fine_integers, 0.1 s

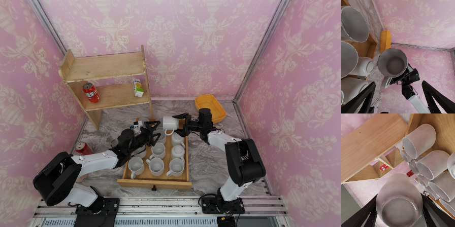R 373 -74 194, 33 91 -24, -58 -1 -81, 76. L 322 13 215, 66 -75 -11, 13 -3 99, 94. Camera -125 -55 890, 63 0 -77, 0 -100 -1
37261,-7443,19352,-16291,8096,1665,7553,32234,1253,21462,15719,6616,4845,9409

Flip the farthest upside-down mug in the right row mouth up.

36825,-7094,22702,-15948,6851,1333,6230,32478,590,22862,15336,6212,4899,9440
